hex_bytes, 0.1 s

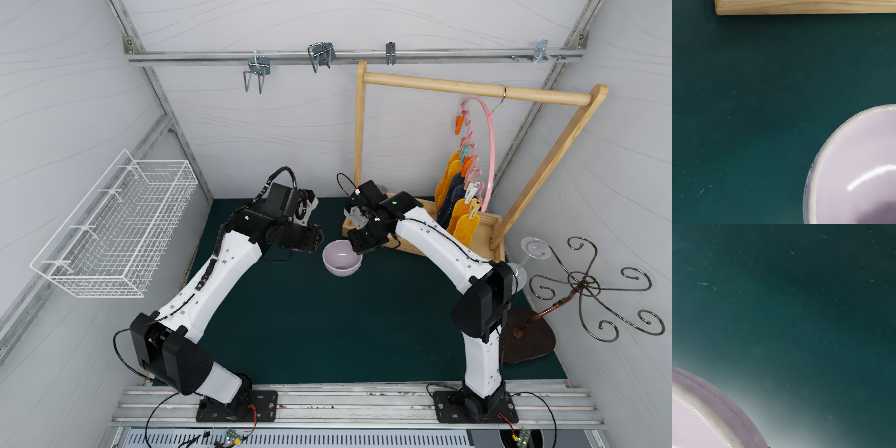R 53 668 491, -32 92 23, 86 18 48, 8. L -70 604 479, 41 77 49, 89 -21 -41, 51. Camera 866, -1 75 66, 100 1 0

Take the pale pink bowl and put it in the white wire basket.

8228027FF7FB80B816FD380381B8087FA7F3801745
